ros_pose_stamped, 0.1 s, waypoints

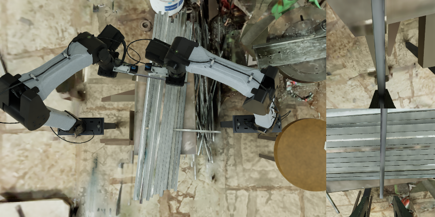R 187 -34 635, -1 -1 -100, 98 -18 -1, 36. L 239 226 585, 0 1 -100, -98 19 0, 8. Camera -2 2 1363, 9 2 -100, -2 -100 -2
right_pose: {position: {x: 0.1873, y: -0.0344, z: 0.6350}, orientation: {x: 0.768, y: 0.640, z: -0.009, w: 0.000}}
right_gripper: {position: 0.0361}
left_pose: {position: {x: 0.2387, y: 0.2260, z: 0.5854}, orientation: {x: -0.636, y: 0.772, z: 0.004, w: 0.003}}
left_gripper: {position: 0.0080}

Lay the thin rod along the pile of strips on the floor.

right_pose: {position: {x: 0.1880, y: -0.0348, z: 0.6037}, orientation: {x: 0.768, y: 0.641, z: -0.012, w: 0.004}}
right_gripper: {position: 0.0357}
left_pose: {position: {x: 0.2395, y: 0.2266, z: 0.5855}, orientation: {x: -0.638, y: 0.770, z: 0.002, w: 0.004}}
left_gripper: {position: 0.0000}
